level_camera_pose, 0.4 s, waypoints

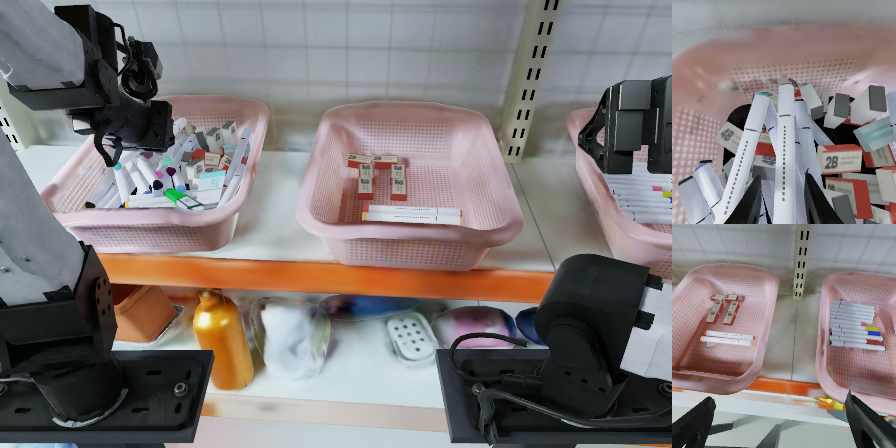R 258 191 352, -2 54 84, 100 1 2, 92. L -275 336 633, 6 66 75, 99 2 -10, 29. Camera 425, -1 62 78, 100 2 0
R565548338498554584600501502092 L431584408506566575599502490029

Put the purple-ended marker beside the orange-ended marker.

R565548338498554584600502502092 L432584409507566575599502490021
